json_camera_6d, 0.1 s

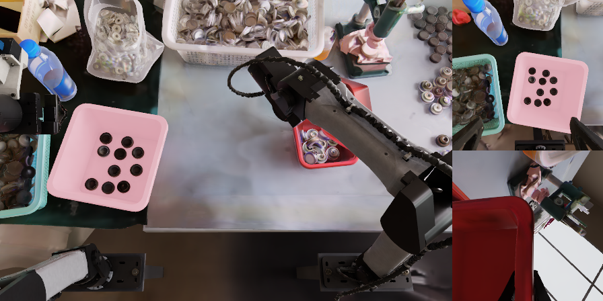R 231 -146 727, 67 -36 66, -9 -91 -41, 16. L -341 -67 611, 0 -11 99, 100 2 0, 93. Camera 863, -1 -34 -94
{"right": {"position": [0.231, -0.146, 0.727], "rotation": [-0.741, -0.213, 0.636, -0.088, -0.909, -0.407], "gripper": 0.016}, "left": {"position": [-0.341, -0.067, 0.611], "rotation": [0.020, -0.994, -0.109, 1.000, 0.020, 0.003], "gripper": 0.093}}

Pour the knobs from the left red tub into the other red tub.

{"right": {"position": [0.210, -0.149, 0.722], "rotation": [-0.869, -0.213, 0.447, 0.079, -0.951, -0.300], "gripper": 0.000}, "left": {"position": [-0.341, -0.067, 0.611], "rotation": [0.020, -0.994, -0.109, 1.000, 0.020, 0.003], "gripper": 0.093}}
